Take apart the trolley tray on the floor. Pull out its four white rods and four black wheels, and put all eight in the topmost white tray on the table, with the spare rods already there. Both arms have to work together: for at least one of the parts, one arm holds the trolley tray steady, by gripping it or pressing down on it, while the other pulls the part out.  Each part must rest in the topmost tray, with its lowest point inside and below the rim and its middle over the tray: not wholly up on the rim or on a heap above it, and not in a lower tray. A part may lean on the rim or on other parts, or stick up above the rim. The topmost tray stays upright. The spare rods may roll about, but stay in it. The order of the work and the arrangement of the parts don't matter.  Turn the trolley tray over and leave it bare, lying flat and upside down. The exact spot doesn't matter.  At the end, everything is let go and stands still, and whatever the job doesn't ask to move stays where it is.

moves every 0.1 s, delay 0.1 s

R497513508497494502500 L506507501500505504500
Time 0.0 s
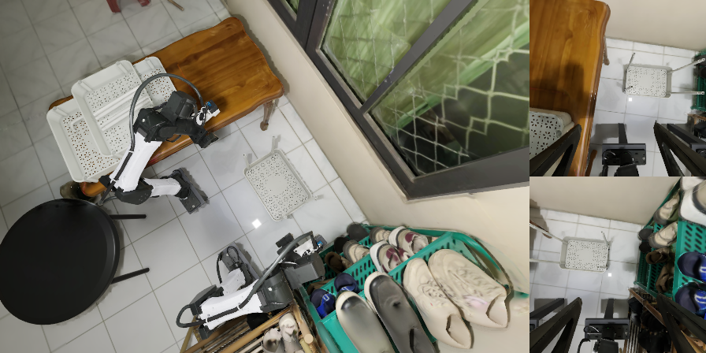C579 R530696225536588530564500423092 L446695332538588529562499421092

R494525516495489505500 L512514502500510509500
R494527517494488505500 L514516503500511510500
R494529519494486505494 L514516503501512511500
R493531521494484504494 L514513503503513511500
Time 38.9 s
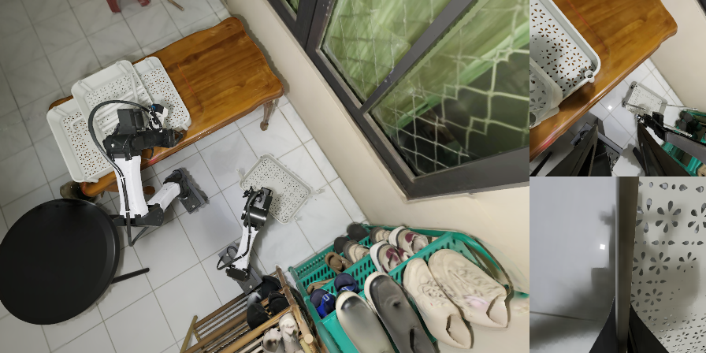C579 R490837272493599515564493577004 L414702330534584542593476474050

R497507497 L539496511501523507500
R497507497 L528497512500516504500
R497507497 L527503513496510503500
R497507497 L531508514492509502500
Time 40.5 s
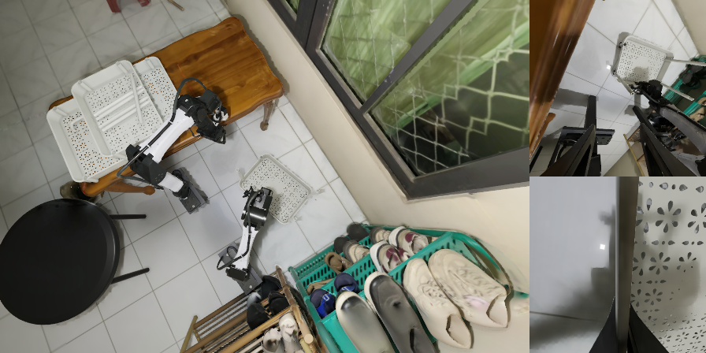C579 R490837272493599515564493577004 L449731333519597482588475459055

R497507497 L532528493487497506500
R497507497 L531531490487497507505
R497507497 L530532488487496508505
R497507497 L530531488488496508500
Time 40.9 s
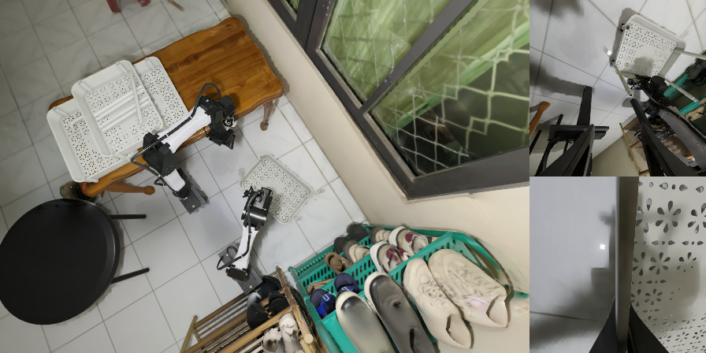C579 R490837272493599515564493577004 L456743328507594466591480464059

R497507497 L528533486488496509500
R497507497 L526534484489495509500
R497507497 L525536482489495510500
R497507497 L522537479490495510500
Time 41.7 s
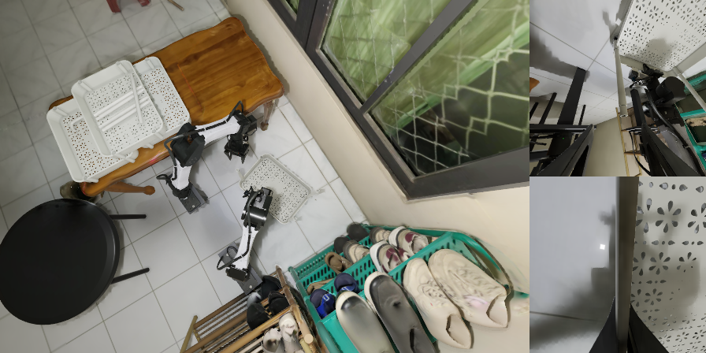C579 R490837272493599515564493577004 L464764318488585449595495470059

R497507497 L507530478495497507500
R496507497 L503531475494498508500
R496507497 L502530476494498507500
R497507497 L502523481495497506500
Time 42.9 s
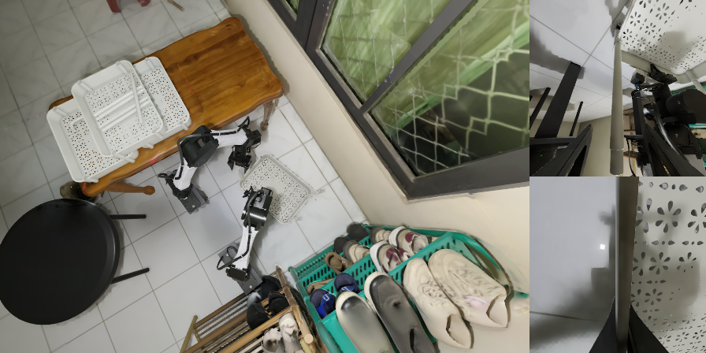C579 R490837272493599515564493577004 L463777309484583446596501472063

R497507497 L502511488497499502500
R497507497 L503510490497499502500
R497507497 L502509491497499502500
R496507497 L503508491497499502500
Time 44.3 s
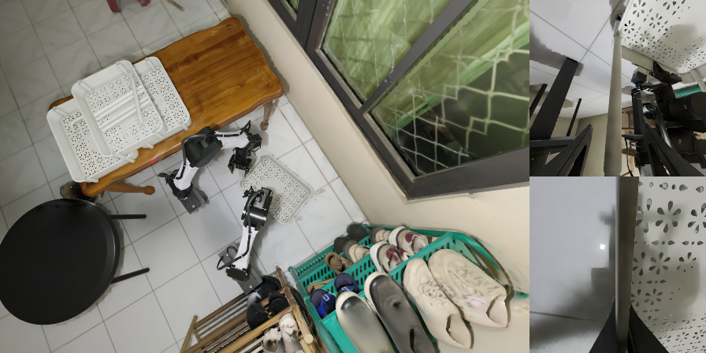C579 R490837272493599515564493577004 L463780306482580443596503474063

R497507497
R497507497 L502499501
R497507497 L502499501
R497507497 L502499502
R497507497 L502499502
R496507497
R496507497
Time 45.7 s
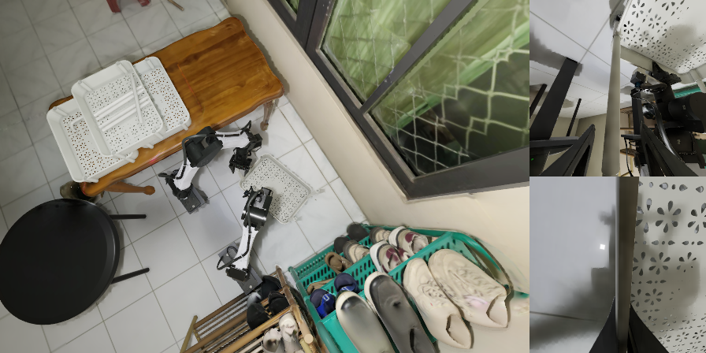C579 R490837272493599515564493577004 L464781306482580443596503474049

R496507497 L498505505501501499460
R496507497 L499502506502501498469
R497507497 L499502506502501498484
R497507497 L499502506502500498485
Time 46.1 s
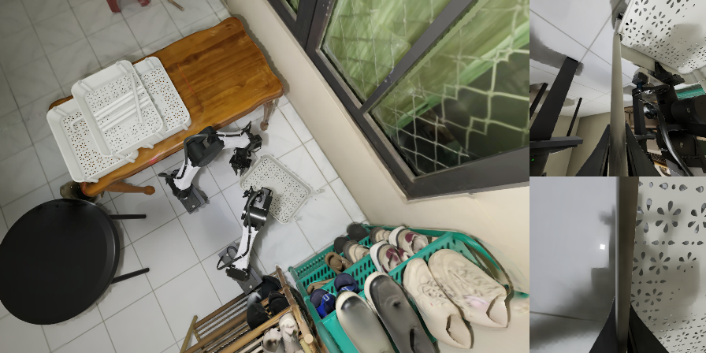C579 R490837272493599515564493577004 L463782306481580443596504473016

R497507497 L499502506502500498485
R496507497 L499492506
R496507497 L499482506
R497507497 L500468506
R497507497 L500455506502500498490
R496507497 L501457507503500496490
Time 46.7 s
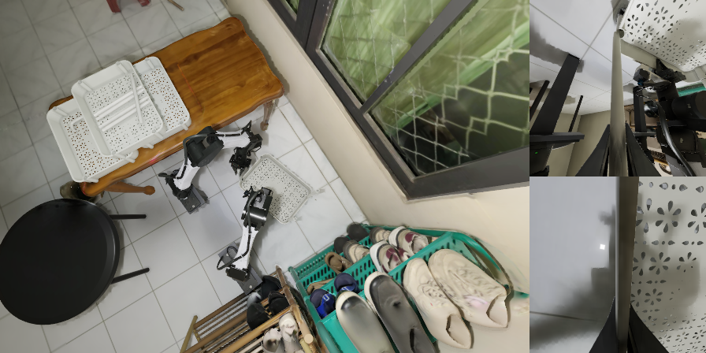C579 R490837272493599515564493577004 L462775305478577440596507473016

R498501498501500502497 L504458514507501490490
R499495499502500501497 L499457516509502488490
R500489500503500500497 L495451518510502486490
R500490499 L495463516509502489490
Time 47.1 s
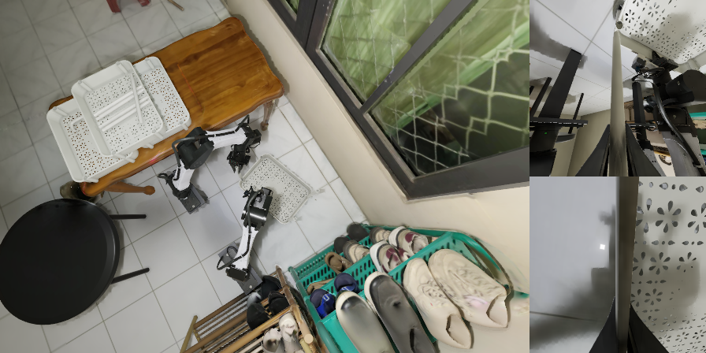C579 R490837272493599515564493577004 L463763307484581444596500473016

R501487507502507500497 L491466516511503488490
R503483515502514500497 L486465516512504487490
R504481519502516500497 L484465515512504487490
R508478527503522500497 L479463514514504486490
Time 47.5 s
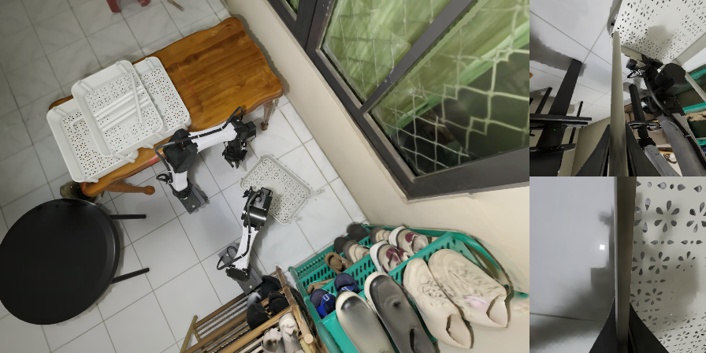C579 R490836273493599515567493574004 L462752311495588453595490471016

R510477532503526499497 L474465512516505486490
R511478529504523499497 L477474509513504489490
R513480532504526498497 L477473510516504488490
R515481534504528497497 L474473510517505488490
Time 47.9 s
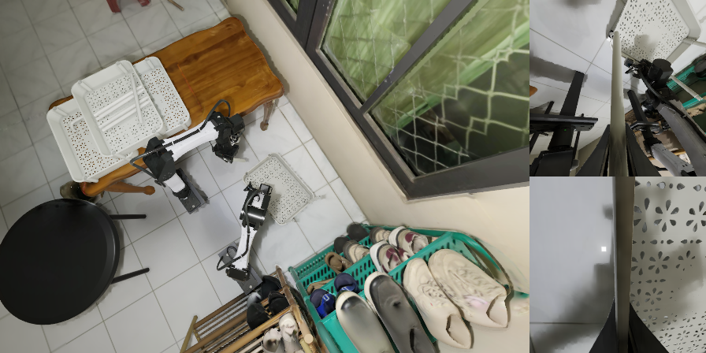C579 R490835277495599514580495560004 L456742313506593464592481466016

R516482538504531497497 L470469511520505487490
R517485536504532496497 L470467512523505486490
R518487533504532495497 L471470512524505487490
R519490530503531494497 L471473512524504488490
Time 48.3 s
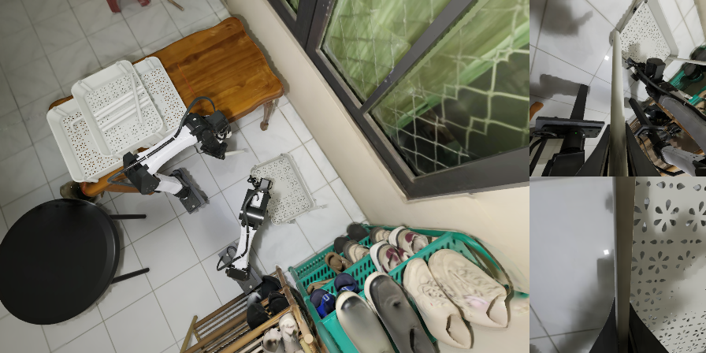C579 R492832286498599516594497534004 L449730316521596484587474459016

R518492523502531494497 L473474512524504490490
R518493520501531493497 L474474513525503491490
R519492517501531493497 L475473515525501492490
R520491516501531492497 L474473517525499493490
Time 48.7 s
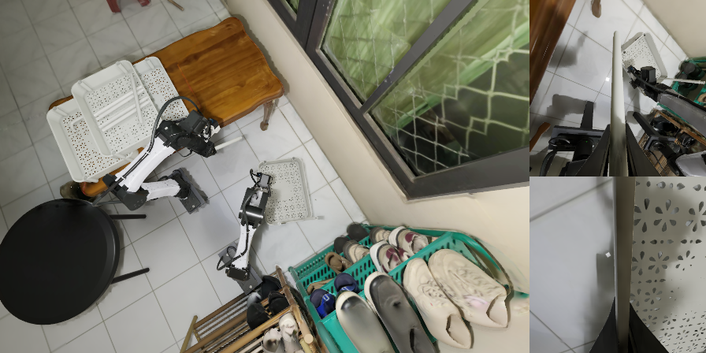C579 R494833290501599514600498507004 L442720319535593507583473451016

R520491514502531492497 L471474519525495496490
R520491511501532492497 L469476520524492498490
R519492507501531492497 L465480520523488500490
R519492505500531491497 L461482520521485501490
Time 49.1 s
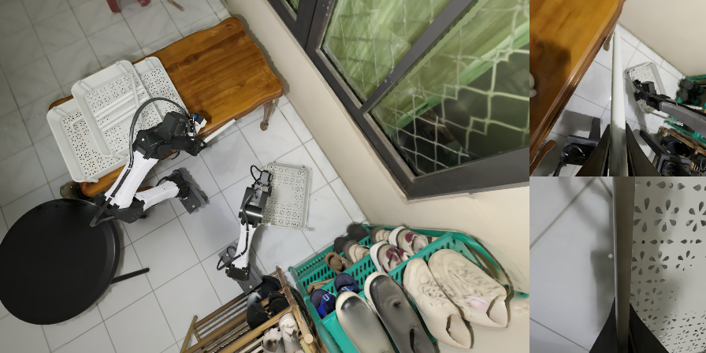C579 R496833292506599512598497478004 L435710325541586532584478451016

R520492504500531491497 L458487518518481503490
R520491503500531491497 L457489517516479504490
R520491503501531491497 L455492516514478505490
R520491501500531491497 L454493515514476505490
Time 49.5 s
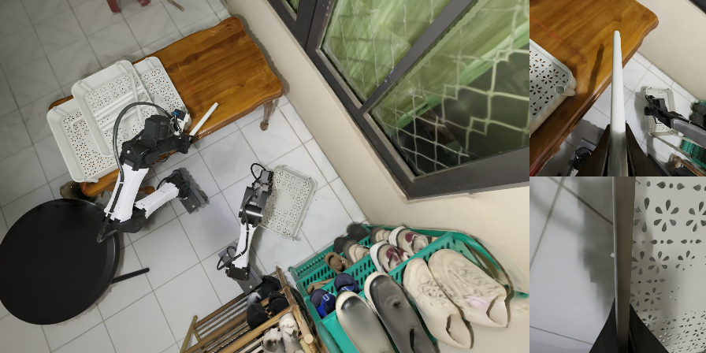C579 R498833292509599508588496452004 L423704330532578554593485465016

R520492500500531491497 L453494513513475505490
R520493499500531491497 L453496512511474505490
R520493499500531491497 L452496512510473505490
R520493499499531492497 L452496511509473505490
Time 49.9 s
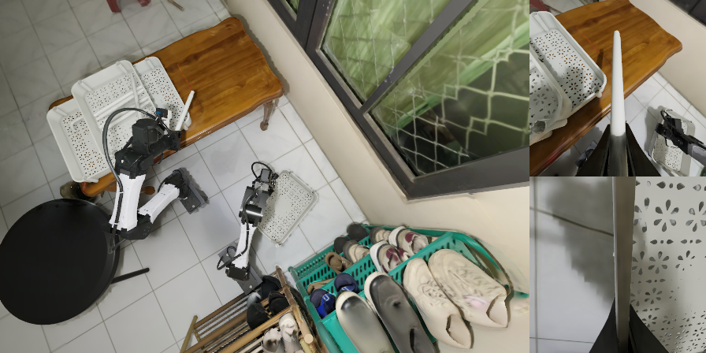C579 R500832291512599503571494429004 L410701334515571569599491488016

R520492499499531492497 L451496512509473505490
R520492500499531492497 L450496512509472505490
R521493500499531492497 L450497514507473505490
R521494500499530492497 L450498515506474505490
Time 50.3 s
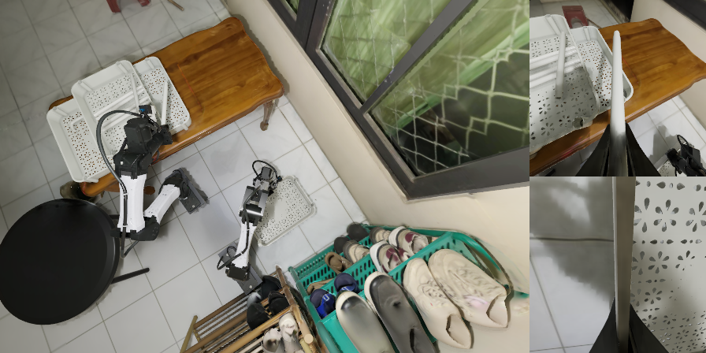C579 R501832292513599498548492413004 L397699339494565576599494514016

R520494499500524492497 L461501512504480504490
R519494499499521493497 L462506513501482504490
R518494498498520493497 L459505515501482504490
R518494500499520493497 L457505517502481504490
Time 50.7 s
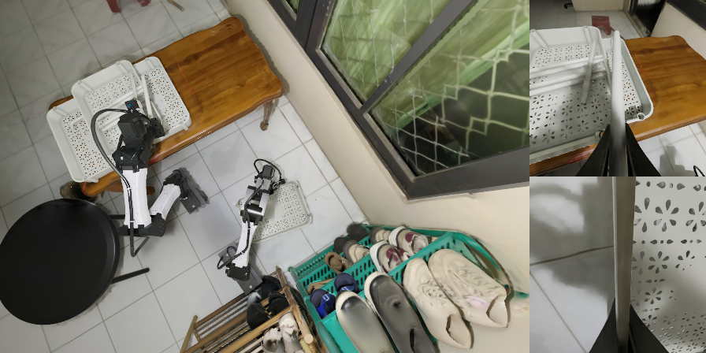C579 R503832292513599494529490405004 L386698345477561576594495532016

R517494500499521494497 L456508516501482504490
R517494499499521494497 L456510515500483504490
R516494499498521494497 L454511514500483503490
R515494499498516495497 L466509508499487503490
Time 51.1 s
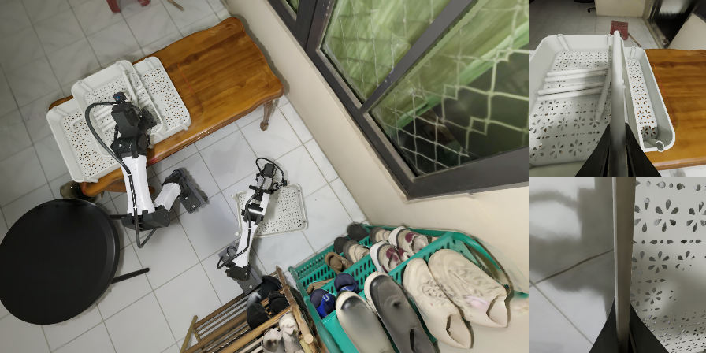C579 R505832293513599491510490401004 L373699353464560572588496547016

R514494499499516495497 L467512506499488503490
R514494500499516495497 L463511507500488503490
R513494499498518496497 L456514509500486504490
R512495498498515496497 L467515504498490503490
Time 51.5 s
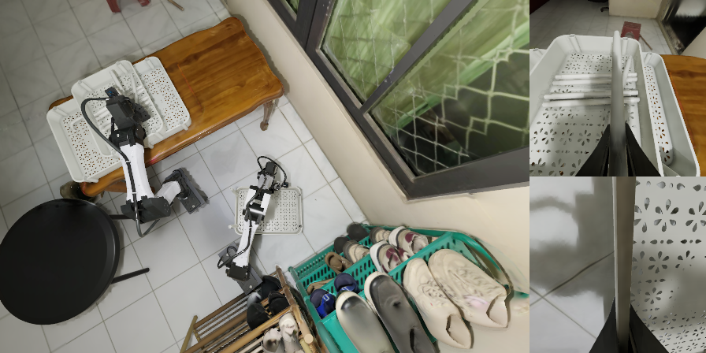C579 R506832294513598488495489401004 L363703359456560567582496557016

R512496499499517496497 L469520500498491503490
R512497500499519496497 L466521500499490503490
R511497499499518496497 L468522500498491503490
R511500500499521497497 L475528497497493502490
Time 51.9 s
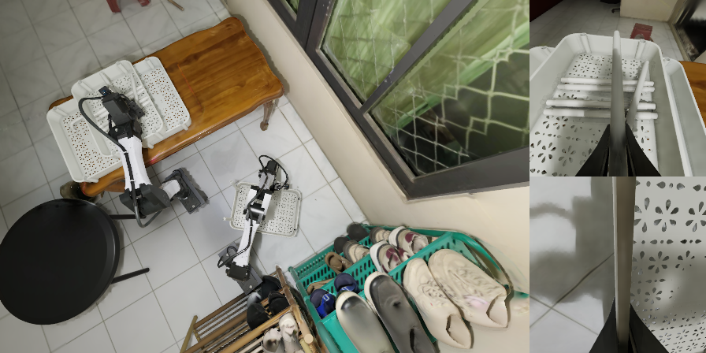C579 R507833295512598486480489403004 L354709362451560563577497563016

R510501499498523497497 L482526494498495503490
R509501499499520498497 L486520492498496503490
R508502499499522498497 L490518492498496503490
R506501499499523499497 L492516492499497503490
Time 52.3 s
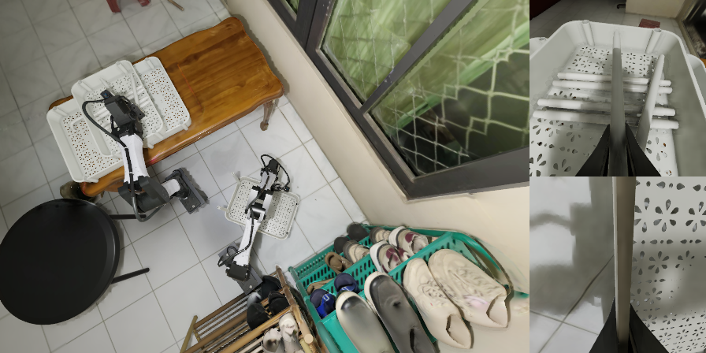C579 R509835295511598482461488409004 L351716363449560561576498565016

R505500499500519499497 L493514492499497503490
R504502499501513499497 L493509491498497502519
R503502499501508499497 L493503492499497503519
R503505498501505499497 L492502492499497503515
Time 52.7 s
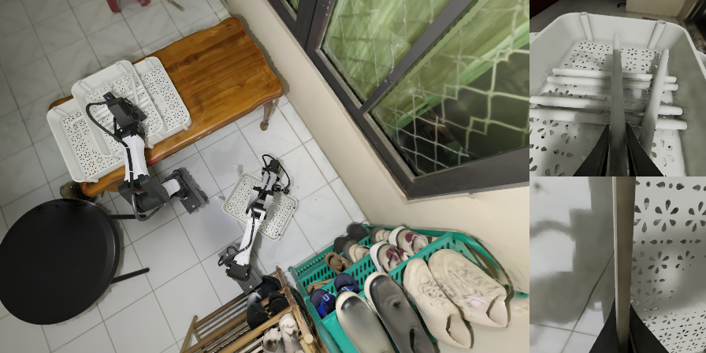C579 R509836295509598481449488415004 L351718363449561561576498565033

R504507498501504498497 L492502492499497503500
R504509496501503498497 L493502492499497503500
R505510495501503497497 L493502492499497503500
R505509493499503497497 L492502492499497503500
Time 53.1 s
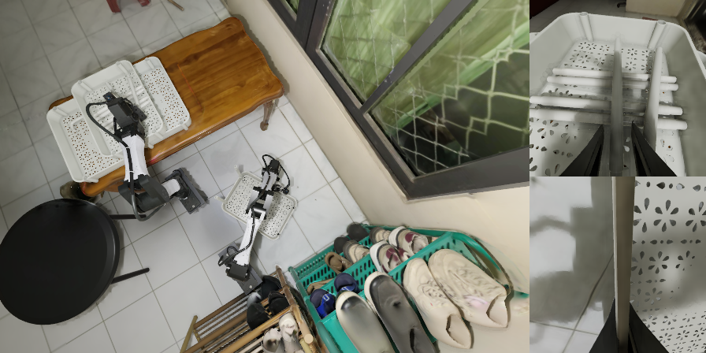C579 R509837296508598483449490415004 L351718363449561561576498565033

R504509492499503497497 L492502492499497503500
R504509492499503497497 L493502492499497503500
R504509492499503497497 L493502492499497503500
R504509492499503497497 L492502492499497503500
R504509492499503497497 L492502492499497503500
R504509492499503497497 L493502492499497503500
R504509492499503497497 L493502492499497503500
R504509492499503497497 L492502492499497503500
R505508492499503497497 L492502492499497503500
R504508492499503497497 L493502492499497503500
R504509492499503497497 L493502492499497503500
R504509492499503497497 L492502492499497503500
R504509492499503497497 L493502492499497503500
R504509492499503497497 L493502492499497503500
R504509492499503497497 L492502492499497503500
R504509492499503497497 L492502492499497503500
R504509492499503497497 L493502492499497503500
R504509492499503497497 L493502492499497503500
R504509492499503497497 L492502492499497503500
R504508492499503497497 L492502492499497503500
R504509492499503497497 L493502492499497503500
R504509492499503497497 L493502492499497503500
R504509492499503497497 L492502492499497503500
R504508492499503497497 L492502492499497503500
R504508492499503497497 L499481491499499503500
R504509492499503497497 L506460489498500503500
R504509492499503497497 L522445493499508505500
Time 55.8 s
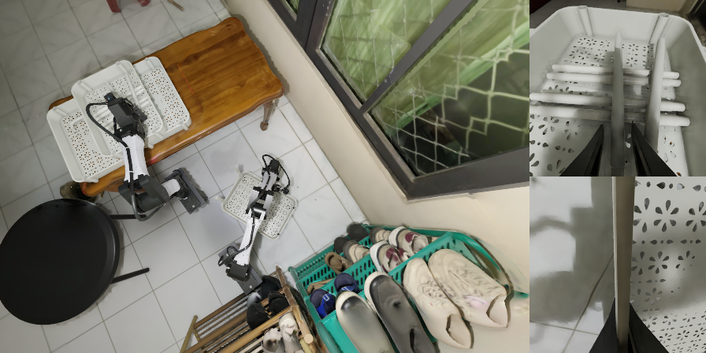C579 R509837296508598483449490415004 L353718360451567557576500565033

R505508492499503497497 L536436499503514508500
R504509492499503497497 L543451498501518508505
R504509492499503497497 L541463497500518508505
R504508492499503497497 L531474497500515507500
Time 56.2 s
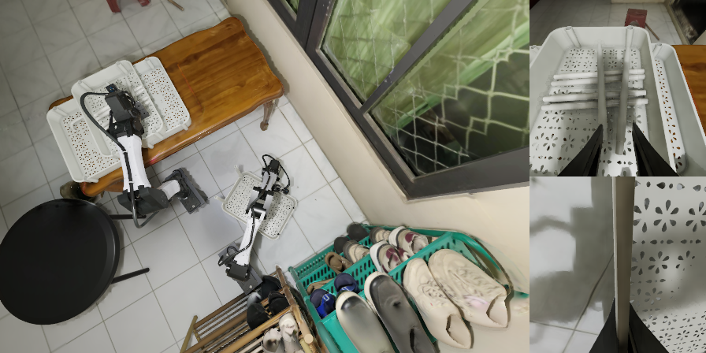C579 R509837296508598483449490415004 L366704360460566563586504550037

R504509492499503497497 L532479496499516507500
R504509492499503497497 L536481495498518506500
R504509492499503497497 L530481495500515505500
R504508492499503497497 L530483495500516505500
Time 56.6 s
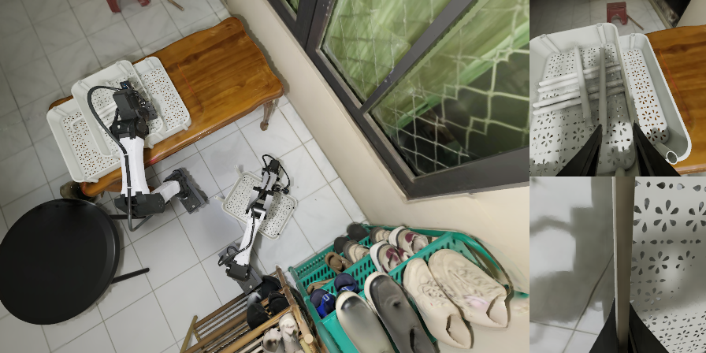C579 R509837296508598483449490415004 L378702359469569565594510533037

R504509492499503497497 L534487494498518504500
R504509492499503497497 L527488495499515504500
R504509492499503497497 L528490497498515503500
R504509492499503497497 L533496496495517503500
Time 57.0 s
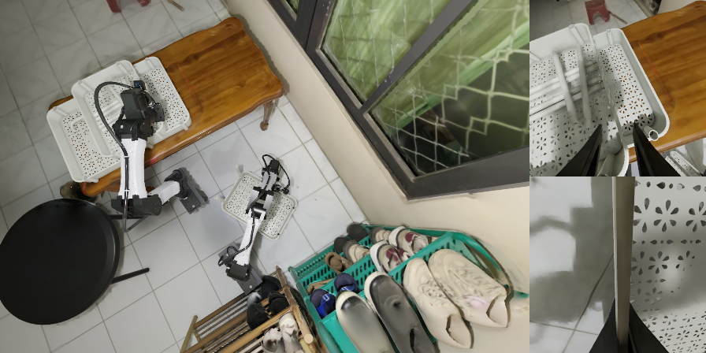C579 R509837296508598483449490415004 L388702358479573565598513517037

R504509492499503497497 L539501497492520504505
R504509492499503497497 L540504498491521504506
R504509492499503497497 L539504499492522504500
R504509492499503497497 L538503498492522504500
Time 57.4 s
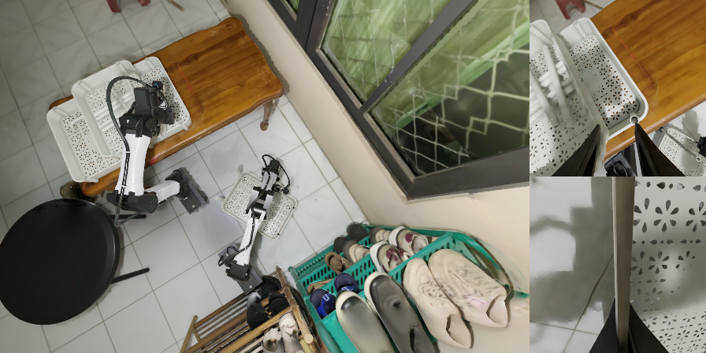C579 R509837296508598483449490415004 L402705357491582557598516492042

R504509492499503497497 L538501497493523505500
R504509492499503497497 L539500497494524506500
R504509492499503497497 L538498497497524506500
R504509492499503497497 L536496497498524506500
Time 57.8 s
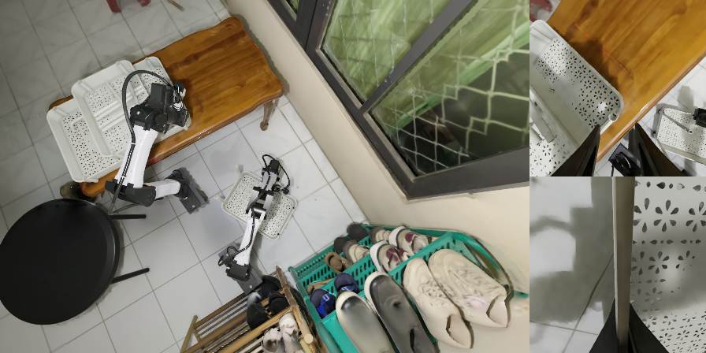C579 R509837296508598483449490415004 L417708355501588548591519463042

R504509492499503497497 L535493496499525506505
R504509492499503497497 L535491496500526506505
R504509492499503497497 L537492495501526506500
R504509492499503497497 L538493494501526506500
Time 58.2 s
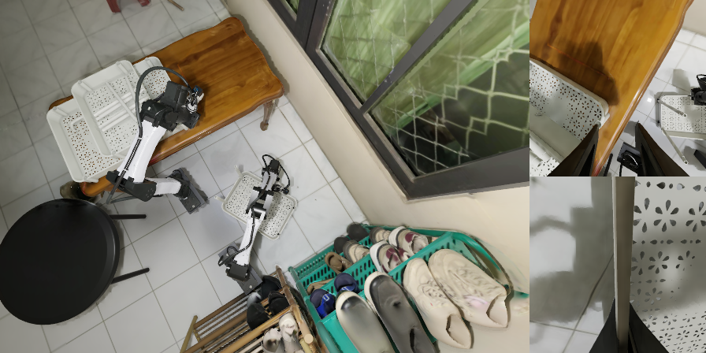C579 R509837296508598483449490415004 L428708354507590544579522442047

R504508492499503497497 L540498492499524505500
R504509492499503497497 L540502492498522504500
R504509492499503497497 L533502493498518503500
R504508492499503497497 L530509493495513501505
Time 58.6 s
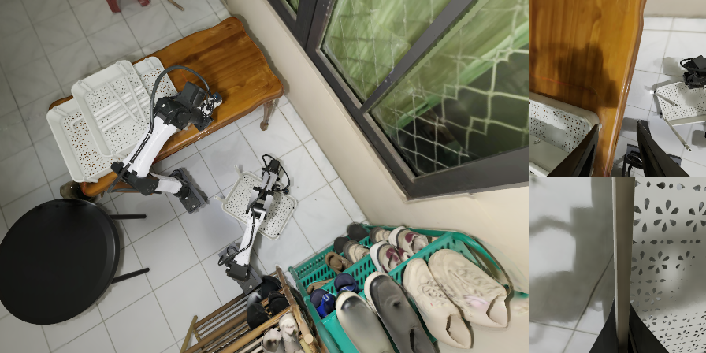C579 R509837296508598483449490415004 L441710351512592537561522424047

R504508492499503497497 L530514492492509500505
R504509492499503497497 L533520490489506500500
R504509492499503497497 L524513493492504499500
R504508492499503497497 L520516492491499499500
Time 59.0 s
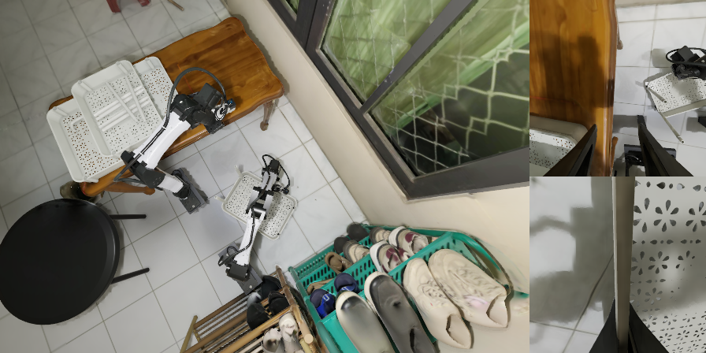C579 R509837296508598483449490415004 L451717348512596524553514417051

R504509492499503497497 L520519491489495499500
R504509492499503497497 L521521490488494499500
R504508492499503497497 L520527489486491500500
R504508492499503497497 L518528487485489500500
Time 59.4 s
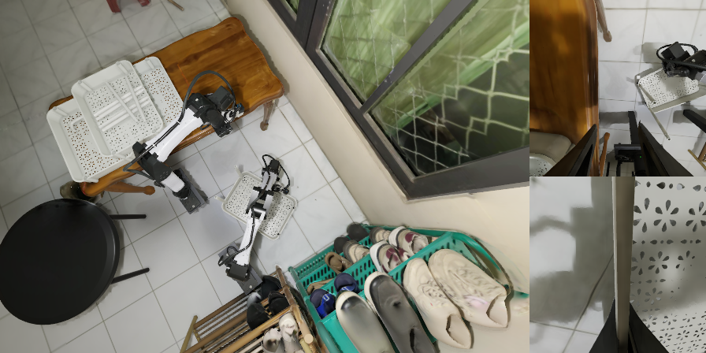C579 R509837296508598483449490415004 L456726345508599510557504418051

R504509492499503497497 L515521490489490500500
R504509492499503497497 L513523488488489501500
R504509492499503497497 L513526486486487503500
R504509492499503497497 L510520489489489502500
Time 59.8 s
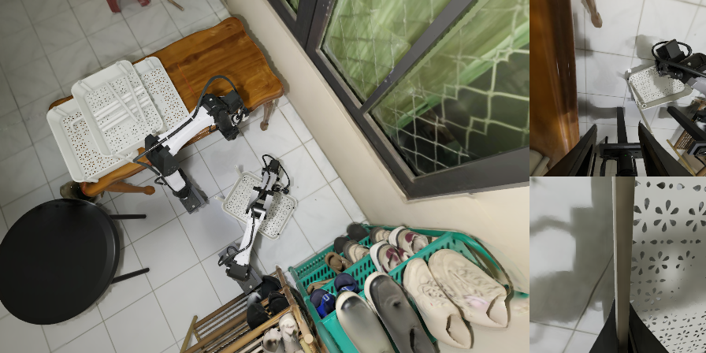C579 R509837296508598483449490415004 L461735342504600496565494424051

R504509492499503497497 L509523488488487503505
R504509492499503497497 L509524486488486504505
R504509492499503497497 L508531482485484507500
R504508492499503497497 L507535479484482508500
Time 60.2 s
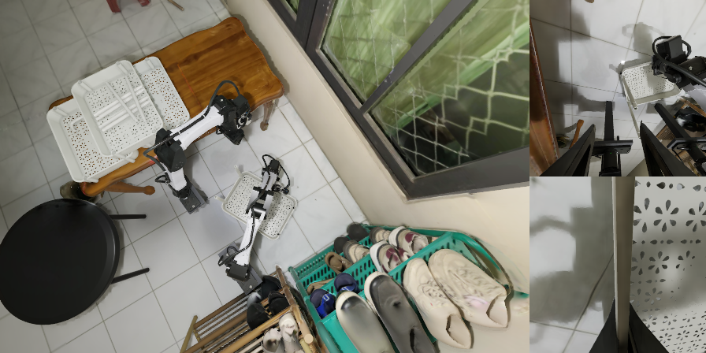C579 R509837296508598483449490415004 L463745338499598482575489434055

R504508492499503497497 L505533478484481509500
R504508492499503497497 L503533477484480510500
R504509492499503497497 L500535474484481512505
R504509492499503497497 L497536472484481514505
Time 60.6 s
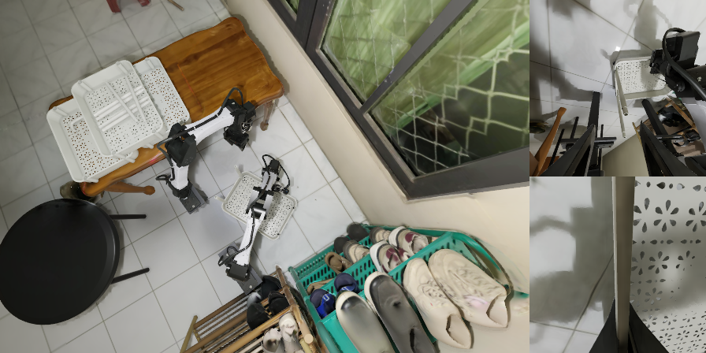C579 R509837296508598483449490415004 L465756332494594466586488451057

R504508492499503497497 L496536470485481515500
R504509492499503497497 L495536469486481515500
R504509492499503497497 L496525477490486511500
R504509492499503497497 L496524478493489508500
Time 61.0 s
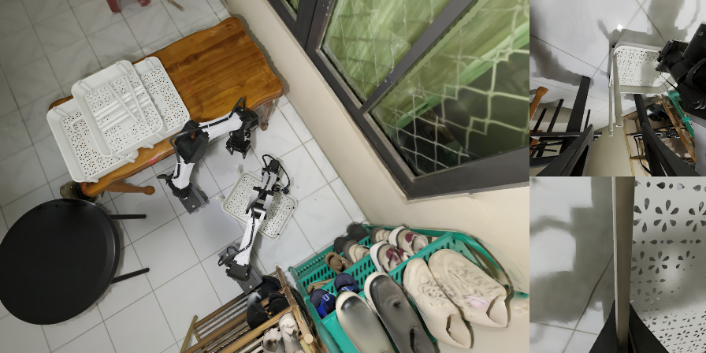C579 R509837296508598483449490415004 L464767324488586451595496469059

R504509492499503497497 L496523480495491506500
R504509492499503497497 L493524477494492507500
R504509492499503497497 L493522479494493507500
R504508492499503497497 L494516484496495505500
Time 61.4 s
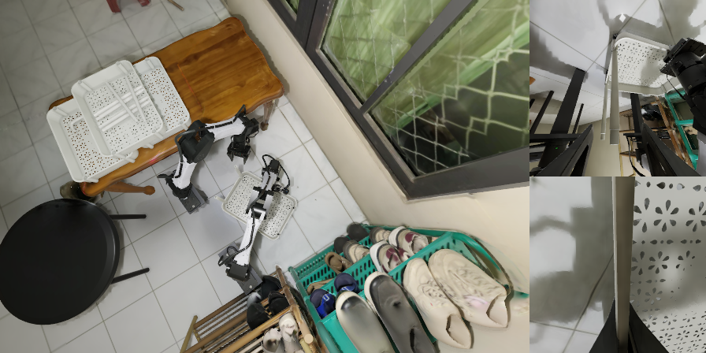C579 R509837296508598483449490415004 L463774319487584447597500475059

R504508492499503497497 L495513487497497503500
R504509492499503497497 L495512488498498502500
R504509492499503497497 L494512488498498502500
R504508492499503497497 L493511488498499503500
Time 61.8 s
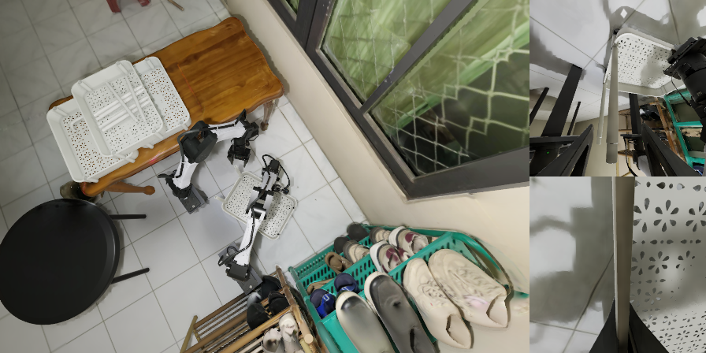C579 R509837296508598483449490415004 L463777317487583445597500478059

R504508492499503497497 L493510489498499502500
R504509492499503497497 L494511489
R504509492499503497497 L494511489
R504509492499503497497 L494508490
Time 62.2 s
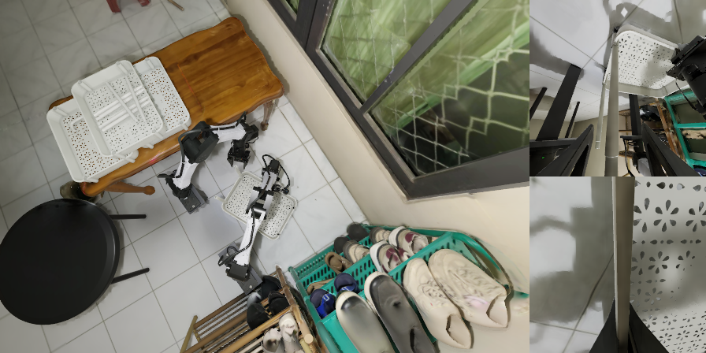C579 R509837296508598483449490415004 L463779315487583445598501478059

R504508492499503497497 L494506492
R504508492499503497497 L494504494
R504509492499503497497 L495504495
R504509492499503497497 L495504495
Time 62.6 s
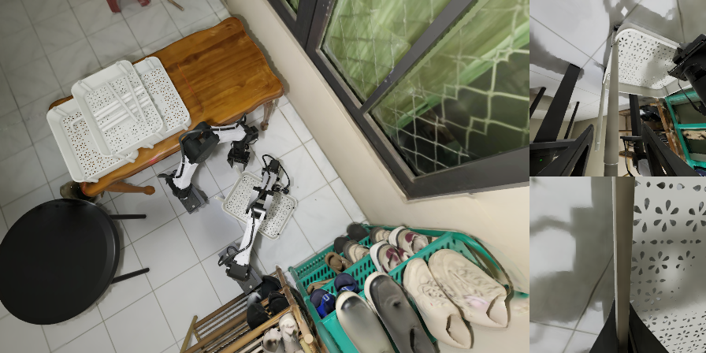C579 R509837296508598483449490415004 L463780314487582445598501478059

R504509492499503497497 L495504495
R504508492499503497497 L495504495
R504508492499503497497 L495504495
R504509492499503497497 L496503496
R504509492499503497497 L498501497
R504509492499503497497
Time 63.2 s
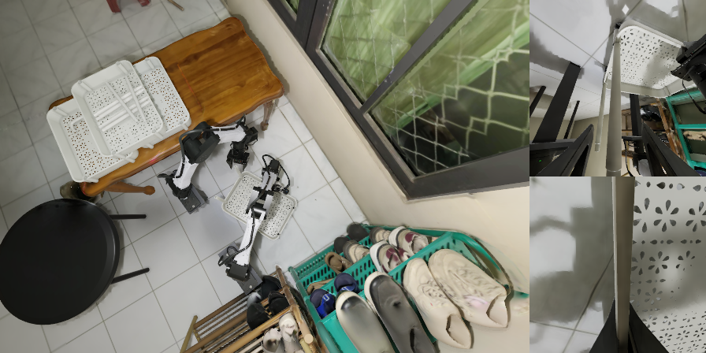C579 R509837296508598483449490415004 L461781313486582444598502479059

R504509492499503497497
R504508492499503497497
R504509492499503497497
R504509492499503497497 L498501496501500500488
R504508492499503497497 L496503493501500500488
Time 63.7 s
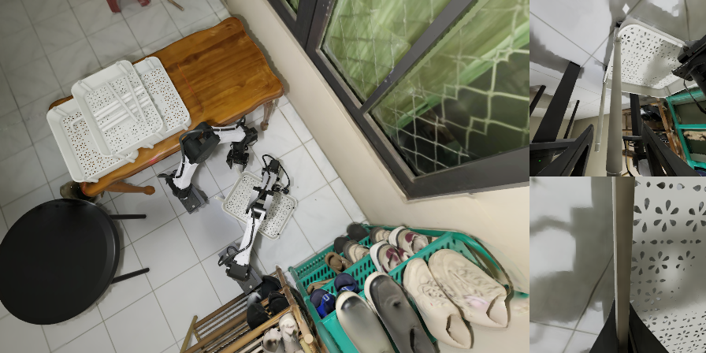C579 R509837296508598483449490415004 L461782312486581444598502479051

R504508492499503497497 L496501494500500501460
R504509492499503497497 L500497499501500500460
R504509492499503497497 L502495502501500499470
R504509492499503497497 L502495502501500498484
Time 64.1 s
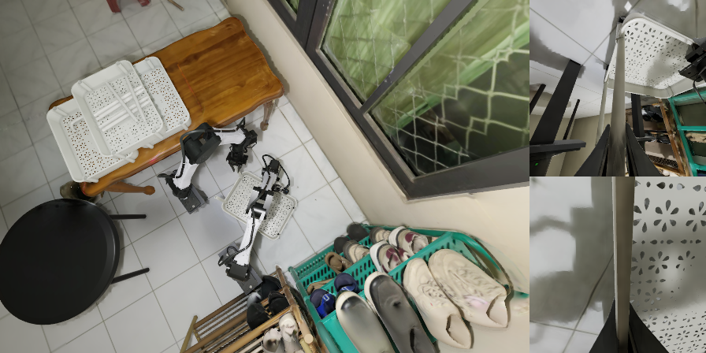C579 R509837296508598483449490415004 L460783310485581443598503479017

R504508492499503497497 L502495502501500498484
R504509492499503497497 L502495502501500498484
R504509492499503497497 L502485502
R504509492499503497497 L502475502
R504509492499503497497 L503457503
R504509492499503497497 L503441503
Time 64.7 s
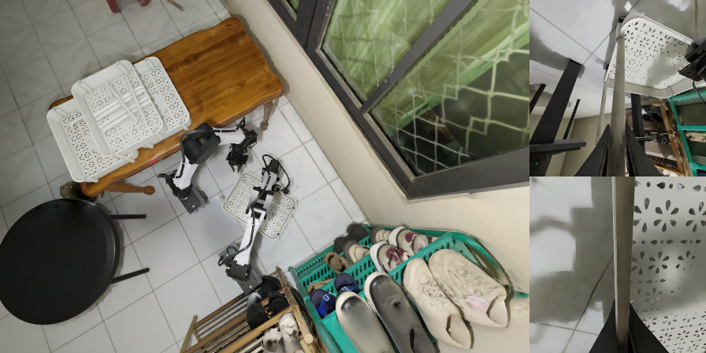C579 R509837296508598483449490415004 L458779309482579441598506479017

R504508492499503497497 L506434512508502489490
R504508492499503497497 L508434519514504481490
R504509492499503497497 L502437520517506478490
R504509492499503497497 L495443520518507477490
